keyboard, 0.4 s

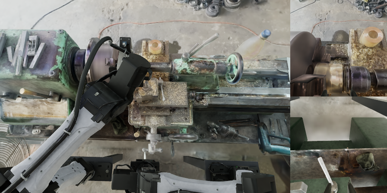R -17 728 -65, -8 98 17, -100 -8 1, 17. L -63 530 264, 1 64 76, 100 1 -2, 24. Camera 1722, -2 96 28, 100 2 0

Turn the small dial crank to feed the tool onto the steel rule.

R> d1 f1 l1 x1 L> x4
